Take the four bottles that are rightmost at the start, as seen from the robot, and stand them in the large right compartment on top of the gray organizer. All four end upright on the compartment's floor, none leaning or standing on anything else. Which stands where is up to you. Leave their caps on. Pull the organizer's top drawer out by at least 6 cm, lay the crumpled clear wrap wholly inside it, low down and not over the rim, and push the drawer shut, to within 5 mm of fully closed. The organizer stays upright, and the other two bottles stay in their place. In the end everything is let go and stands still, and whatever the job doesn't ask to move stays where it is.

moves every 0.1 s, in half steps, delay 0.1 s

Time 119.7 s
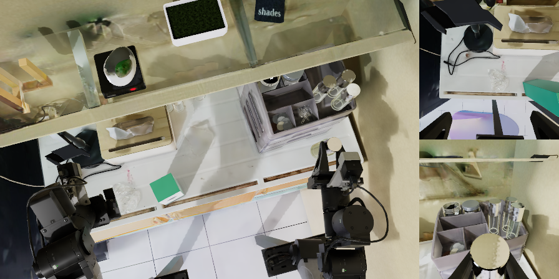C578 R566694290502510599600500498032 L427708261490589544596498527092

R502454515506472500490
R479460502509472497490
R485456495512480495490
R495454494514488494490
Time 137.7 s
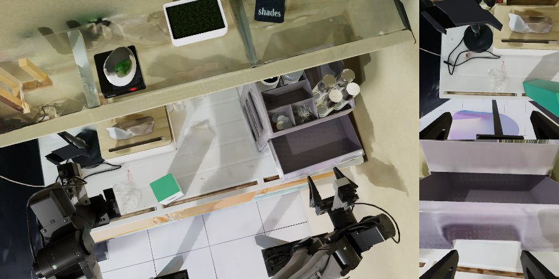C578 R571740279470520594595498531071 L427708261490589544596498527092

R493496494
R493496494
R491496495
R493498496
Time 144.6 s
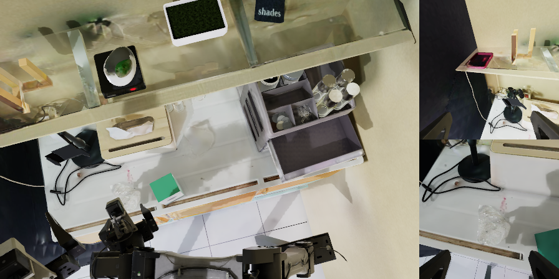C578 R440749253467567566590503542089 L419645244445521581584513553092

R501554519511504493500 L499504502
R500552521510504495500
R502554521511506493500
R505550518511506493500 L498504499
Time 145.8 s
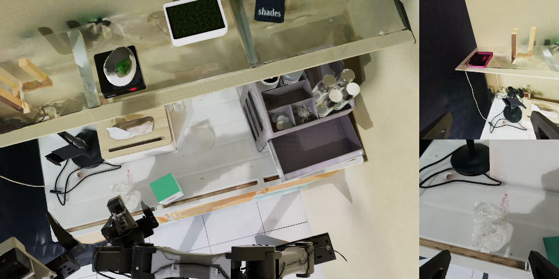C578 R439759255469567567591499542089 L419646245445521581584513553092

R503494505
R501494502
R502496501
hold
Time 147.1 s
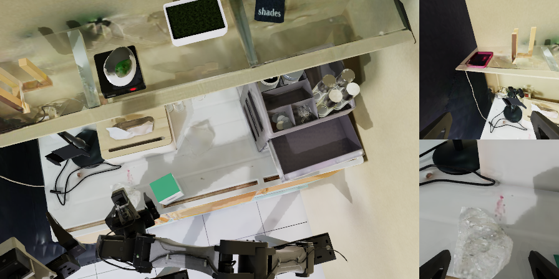C578 R439768262471564571592498539089 L419646245445522581584513553092

R474508509496496505500
R482514505495496503500
R483516501496494501500
R485516502496494501500
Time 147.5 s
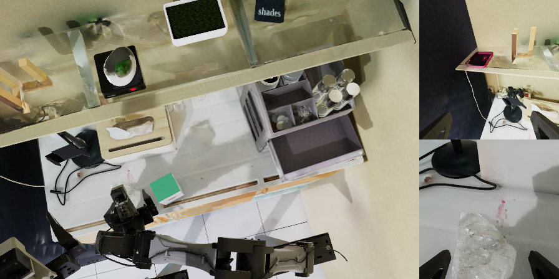C578 R438769264471563572592499539089 L419646245445522581584513553092

R487518500494494500500
R491524502494496498500
R494526500493496496500
R495524496495496496500
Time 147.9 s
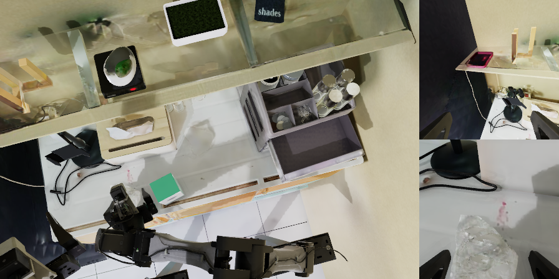C578 R437770266471563572592498539089 L419646245445522581584513553092

R493518496494494498500
R492512493494494500500
R492512493494496500500
R493512494494496498500
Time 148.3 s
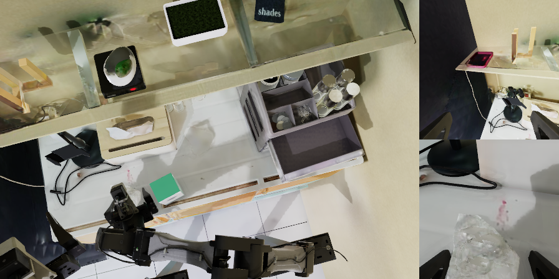C578 R437771266471563572592498539089 L419646245445522581584513553092

R493512494494496498500
R495510496494496498500
R495508496
R496504499
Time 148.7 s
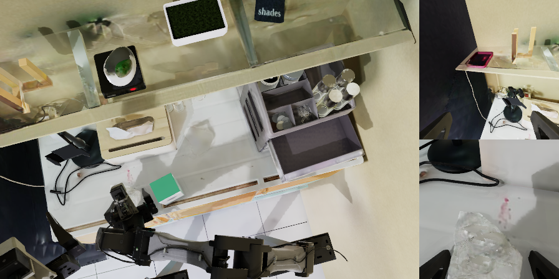C578 R437772265470565570592498540089 L419646245445522581584513553092

R499504498
R499504498
hold
R499504498
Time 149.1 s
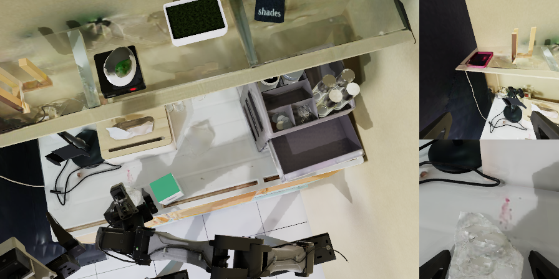C578 R437772265470565570592499540089 L419646245445522581584513553092

hold
hold
hold
hold
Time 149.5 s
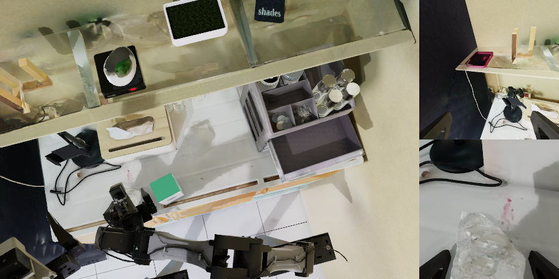C578 R436772265469565569591499541089 L419646245445522581584513553092

hold
R502502499
R502502499
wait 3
R502502499
R502504499
R502504499502500501495
R502504501502500501495
R504504501500500500493
R506506502501502498493
R506506500501500498493
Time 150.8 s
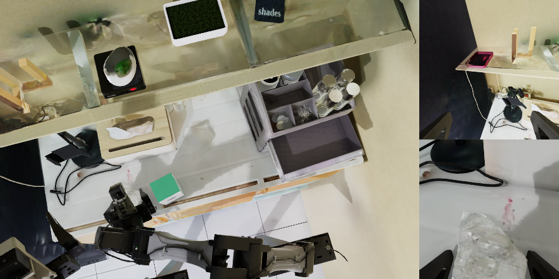C578 R436772265469565569591499541082 L419646245445522581584513553092

R504506499501500498493
R506504502501502498493
R506506500501502498493
R506506500501502498493
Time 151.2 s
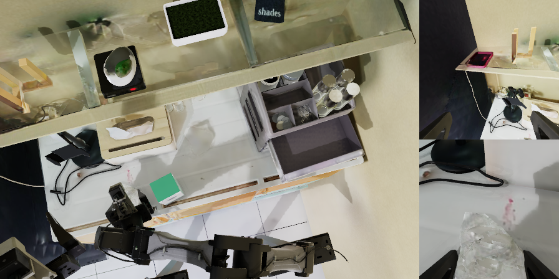C578 R436772265469565569591500541072 L419646245445522581584513553092

R504504501500502500493
R506504502500502500493
R504504501500502500493
R504504499501502498493
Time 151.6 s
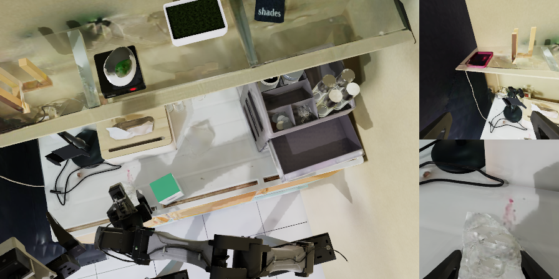C578 R435772265469565569591500541064 L419646245445522581584513553092

R504504499501500498495
R506504502501500498495
R506502502501502498506
R504504499
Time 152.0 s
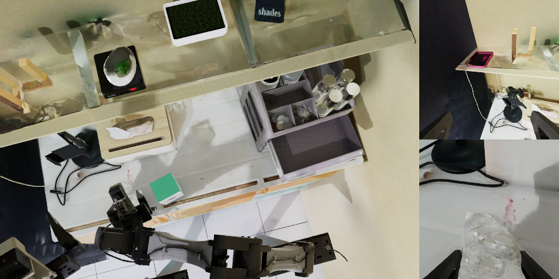C578 R435772265469565570591500541064 L419646245445522581584513553092

R504504499
R504504499
R504502499
R504502499
R504502501
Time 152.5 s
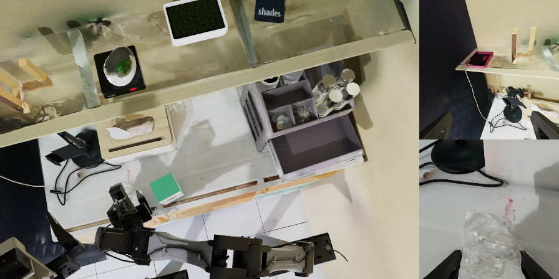C578 R436773265469565570591500541064 L419646245445522581584513553092

R504502501
R502502499
hold
R502460501500498500500
R501418502501498502500
R507382506503500503500
R510350509506502508500
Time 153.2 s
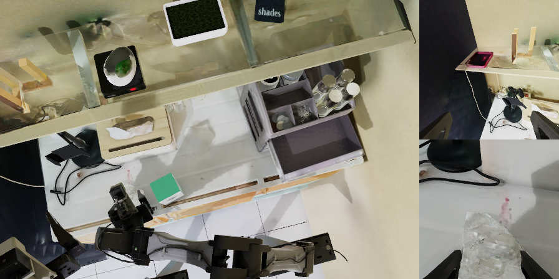C578 R438772265472566570592496540064 L419646245445522581584513553092

R497354512505502518500
R486320513509504528500
R475338514509504532500
R473358513509504534500
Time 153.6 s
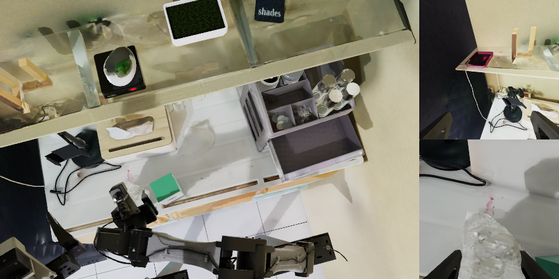C578 R442764265479569569591487540063 L419646245445522581584513553092

R482340511509504534500
R480354511509504534500
R474360511510504536500
R480334511510506538500
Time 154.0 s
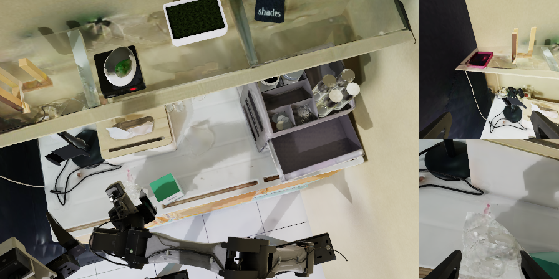C578 R443757265480569570591486540063 L419646245445522581584513553092

R481348509508504536500
R478358510510504538500
R487342509510506538500
R487356509508506536500
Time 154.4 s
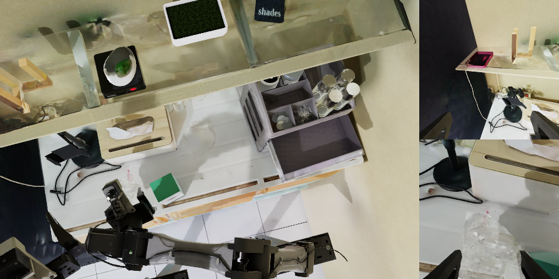C578 R443750265479568570591487539063 L419646245445522581584513553092

R499326510504502537500
R499350510504502535500
R516332509499500531500
R507350511499500533500
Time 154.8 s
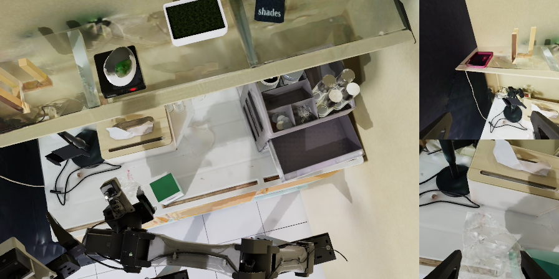C578 R444741265480568570591486539063 L419646245445522581584513553092

R529340515493494529500
R552336515486488525500
R541354510489488524500
R555350510486484525500
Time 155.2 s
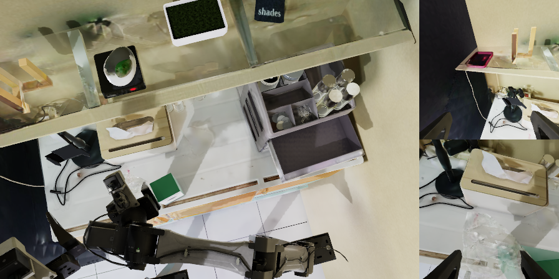C578 R450730268480572566591488540063 L419646245445522581584513553092

R571360508483480522500
R583380510482476518500
R588392513484478518500
R577410506487476517500
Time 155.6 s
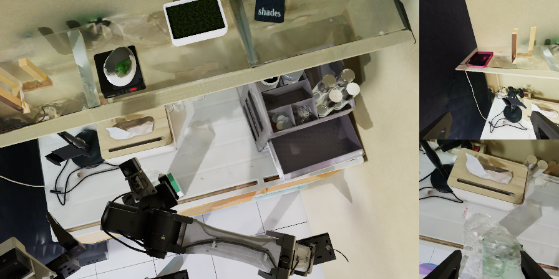C578 R463719271479579557588490546063 L419646245445522581584513553092

R572432503487474515500
R568448503490474514500
R565450505491474516500
R565444507492474519500
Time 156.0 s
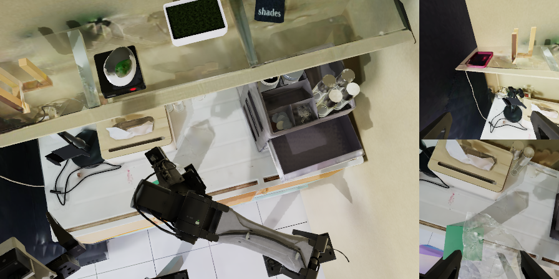C578 R478717273481586547585490552063 L419646245445522581584513553092

R563440506494474521500
R558442507496474522500
R561444506498474520500
R561446506499472518500
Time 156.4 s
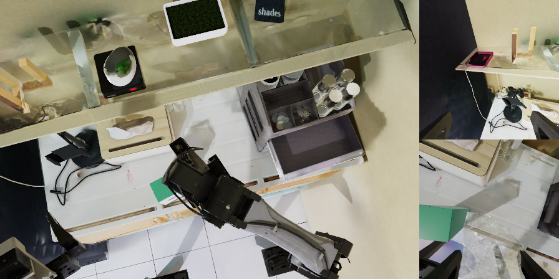C578 R492717276482591537581493558063 L419646245445522581584513553092

R558446507499472518500
R560446507501472519500
R563450506501472517500
R558452502503472518500
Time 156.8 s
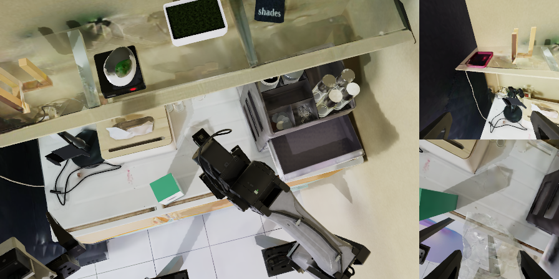C578 R506716278483594528577495563063 L419646245445522581584513553092

R558452502505476518500
R560454503507482519500
R553456503509484517500
R556458502513492519500
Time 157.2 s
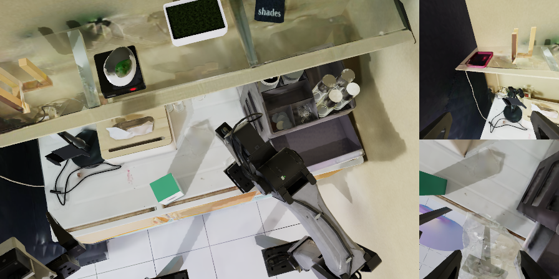C578 R520716280484597520575499566063 L419646245445522581584513553092

R561460499514496517500
R556462496514498517500
R557462496516504517500
R563468492516510515500
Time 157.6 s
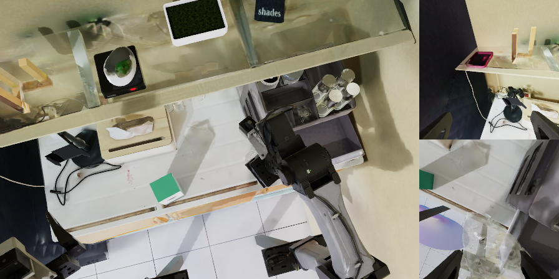C578 R531716283484597520578500563063 L419646245445522581584513553092

R553468489514510515500
R556466496519514514500
R558468502521516514500
R551470503519514512500
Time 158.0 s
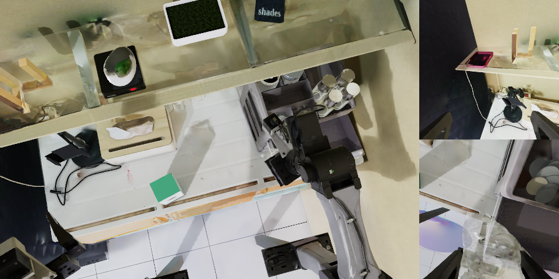C578 R543717282486597521585500553063 L419646245445522581584513553092

R550468508521514513500
R543466511524512511500
R543466511526512512500
R528464510526508510500
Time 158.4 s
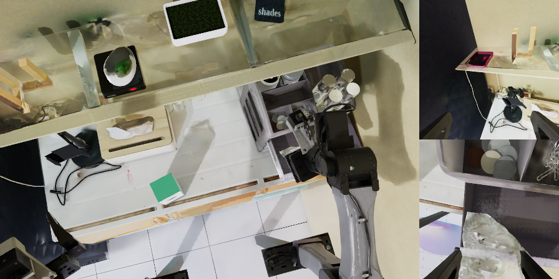C578 R554718283489597522591501541063 L419646245445522581584513553092

R518462510529504509500
R513462512529502509500
R515462513529502509500
R513460514529502509500
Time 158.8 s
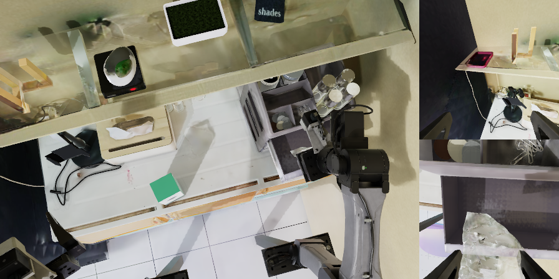C578 R560719282490597522594502535063 L419646245445522581584513553092

R508460515529500507500
R504460514529498507500
R504462516529498507500
R506462516529500507500
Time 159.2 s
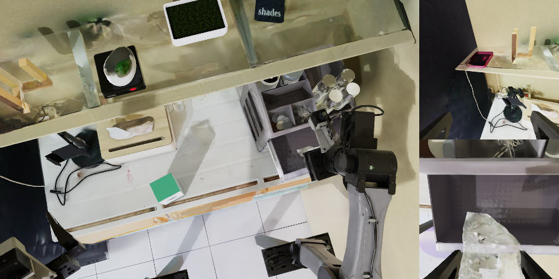C578 R564719282490597522595502531063 L419646245445522581584513553092

R502462515530498505500
R497460516530496505500
R491460516530494505500
R490458518530494505500
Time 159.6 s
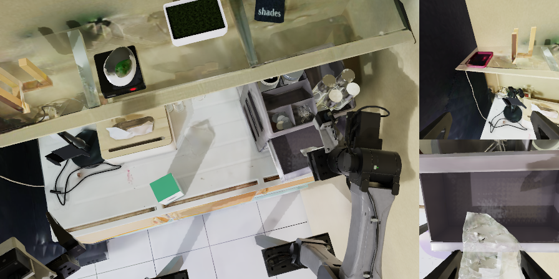C578 R566719282491597522596503529063 L419646245445522581584513553092

R489460517530496505500
R490460518530496505500
R493462517528496504500
R496470520524496503500
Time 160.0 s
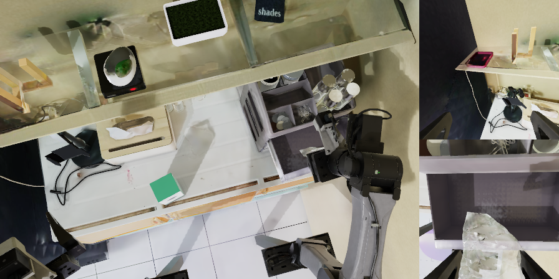C578 R565717282489596526595503530063 L419646245445522581584513553092

R498482522516498501500
R500490523511500499500
R502494515507500498500
R500496508
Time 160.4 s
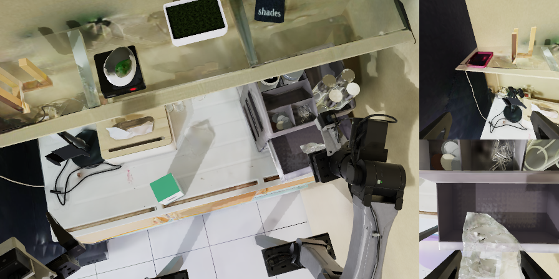C578 R565714284488593533595501531063 L419646245445522581584513553092

R501498504
hold
hold
hold
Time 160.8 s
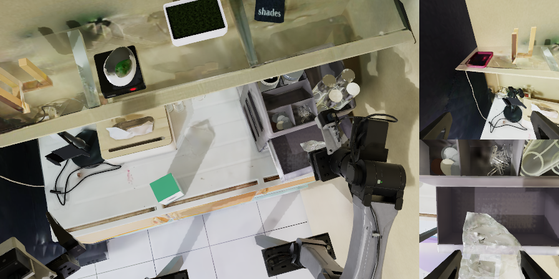C578 R565714285488593535595501531063 L419646245445522581584513553092

R497514510502500501500
R492528519
R489544524504500501500
R487554521
R491552522506502502500
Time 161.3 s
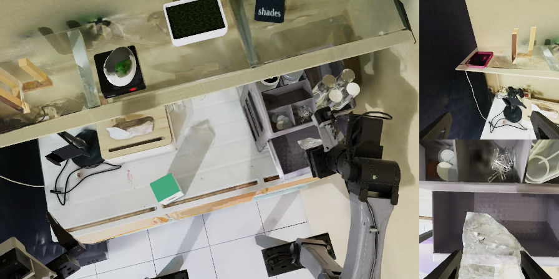C578 R564718287487593535594501533063 L419646245445522581584513553092

R493548525508502502500
R492540527512504503500
R489536530515504506500
R487528531519502508500
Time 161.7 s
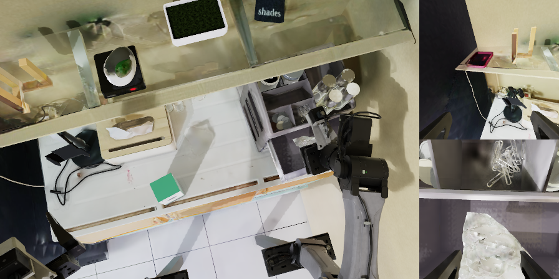C578 R563726291487592537594500533063 L419646245445522581584513553092

R486522533521502508500
R483518535522502511500
R482518534524502511500
R484512525518502510500
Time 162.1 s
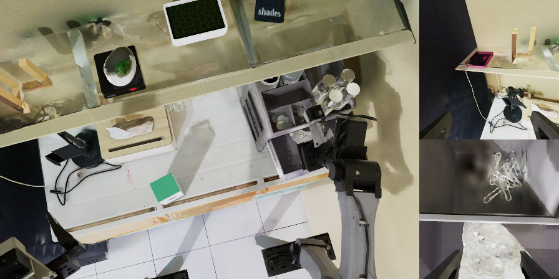C578 R562730295485588545594499533063 L419646245445522581584513553092

R485508523516502509500
R487506523516502509500
R486512519514502508500
R488512513510500507500
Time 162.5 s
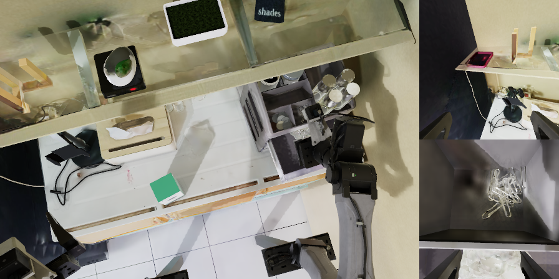C578 R561732299483584551595499533063 L419646245445522581584513553092

R490510514510500507500
R490512512510500507500
R492516512510502507500
R493514510510502507500
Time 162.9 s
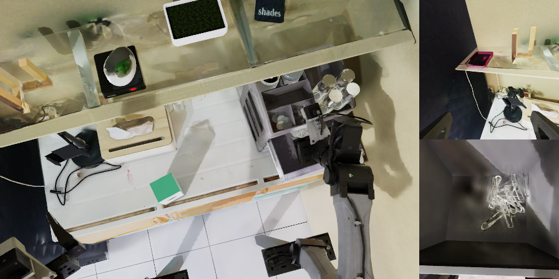C578 R560734301482582555594499533063 L419646245445522581584513553092

R494508507508502507500
R494504505507502506500
R496502501505502506500
R496504499503502505500
